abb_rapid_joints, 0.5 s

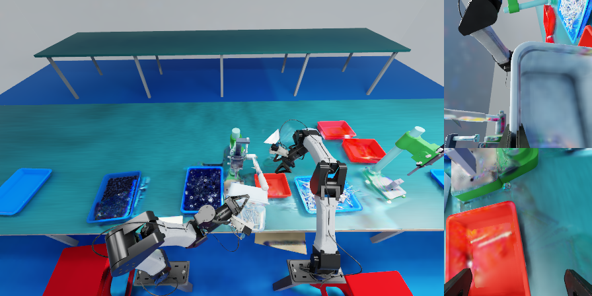R joints -3 140 130 -86 -39 -82, 457 -229 114, -5 63 -77, 97 -16 -19, 91. L joints -57 86 23 68 0 100, 219 -34 225, 54 -84 9, 19 2 -98, 6. Camera -107 59 876, 68 0 -74, -1 -100 -1
T_ROB_R: MoveAbsJ [-3.0,140.0,130.2,-86.3,-39.0,-82.5], vmax, fine, tool0;
T_ROB_R: g_MoveTo 91.5;
T_ROB_L: MoveAbsJ [-57.4,85.7,22.8,68.4,0.0,100.0], vmax, fine, tool0;
T_ROB_L: g_MoveTo 6.0;

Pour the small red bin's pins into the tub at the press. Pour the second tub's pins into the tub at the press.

T_ROB_R: MoveAbsJ [-2.9,137.2,129.3,-85.1,-36.1,-76.0], vmax, fine, tool0;
T_ROB_R: g_MoveTo 91.8;
T_ROB_L: MoveAbsJ [-58.7,91.0,20.2,74.8,0.7,105.1], vmax, fine, tool0;
T_ROB_L: g_MoveTo 0.0;
